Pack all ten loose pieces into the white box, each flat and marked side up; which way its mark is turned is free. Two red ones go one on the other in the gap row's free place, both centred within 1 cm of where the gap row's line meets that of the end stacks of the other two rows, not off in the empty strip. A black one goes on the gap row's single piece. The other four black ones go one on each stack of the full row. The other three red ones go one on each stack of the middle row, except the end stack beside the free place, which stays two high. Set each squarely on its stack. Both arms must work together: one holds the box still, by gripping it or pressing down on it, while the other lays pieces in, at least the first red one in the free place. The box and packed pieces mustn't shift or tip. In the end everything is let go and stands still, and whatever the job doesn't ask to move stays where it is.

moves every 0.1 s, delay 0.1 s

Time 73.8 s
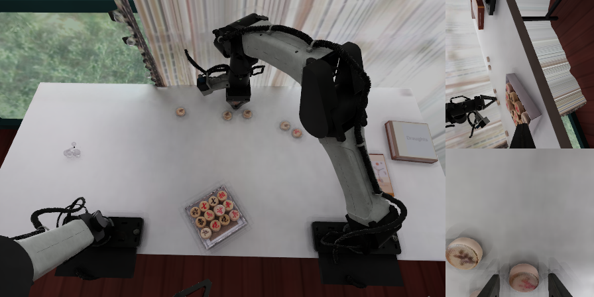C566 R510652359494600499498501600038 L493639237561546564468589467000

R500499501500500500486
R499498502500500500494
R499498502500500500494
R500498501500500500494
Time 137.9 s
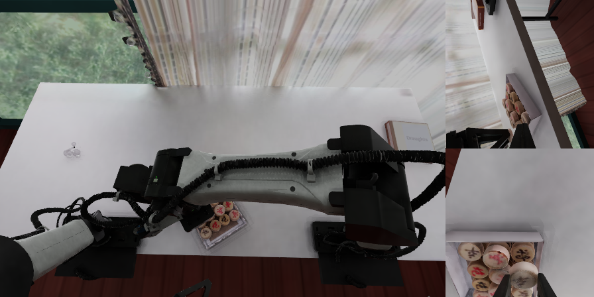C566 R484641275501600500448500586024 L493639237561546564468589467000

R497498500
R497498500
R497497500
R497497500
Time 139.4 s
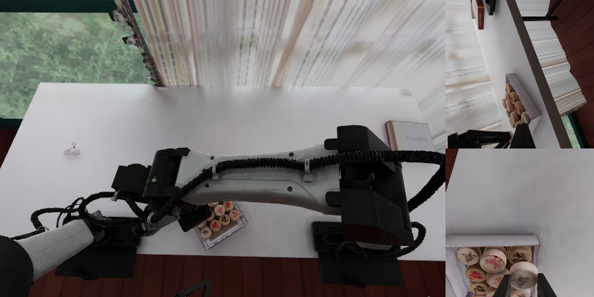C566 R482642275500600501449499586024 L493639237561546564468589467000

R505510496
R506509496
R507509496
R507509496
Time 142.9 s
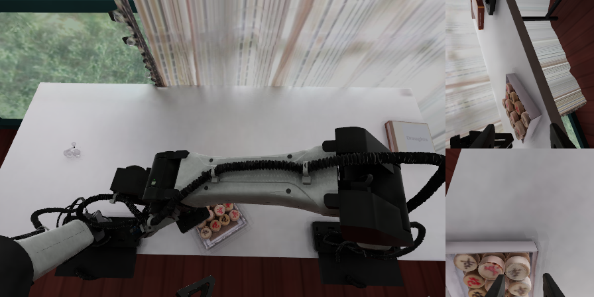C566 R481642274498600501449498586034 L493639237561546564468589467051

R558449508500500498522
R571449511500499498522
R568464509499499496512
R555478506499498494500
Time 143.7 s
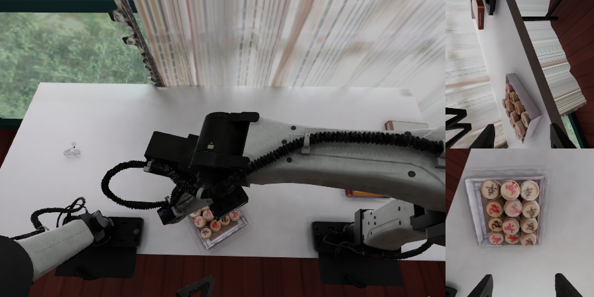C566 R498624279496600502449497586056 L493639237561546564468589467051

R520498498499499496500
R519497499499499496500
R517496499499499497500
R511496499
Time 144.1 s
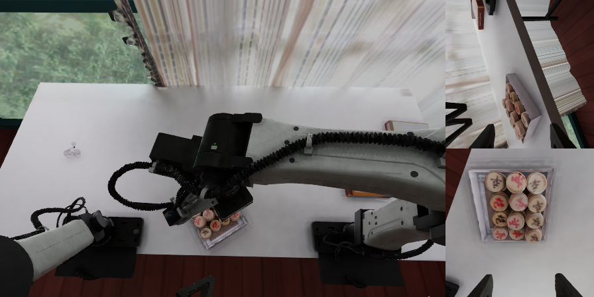C566 R501625279499600501448499586056 L493639237561546564468589467051

R506498499
R503500499
hold
hold
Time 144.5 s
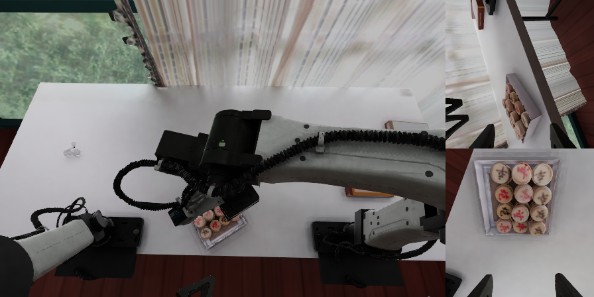C566 R503624279500600501448499585056 L493639237561546564468589467051

hold
hold
hold
hold
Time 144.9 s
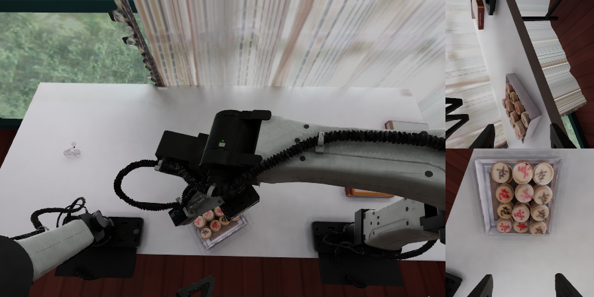C566 R504624279500600501448500585056 L493639237561546564468589467051

hold
hold
hold
hold
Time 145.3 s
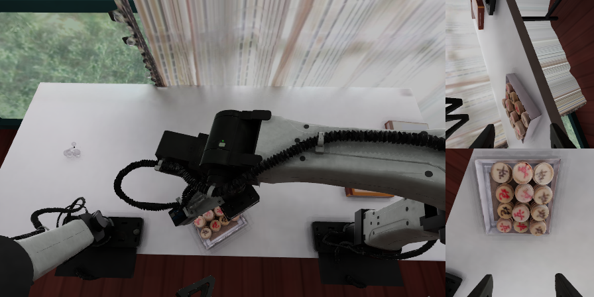C566 R504624279500600501448500585056 L493639237561546564468589467051

hold
hold
hold
hold
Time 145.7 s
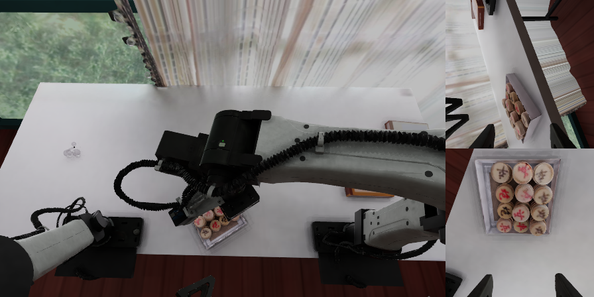C566 R504624279500600501448500585056 L493639237561546564468589467051

done
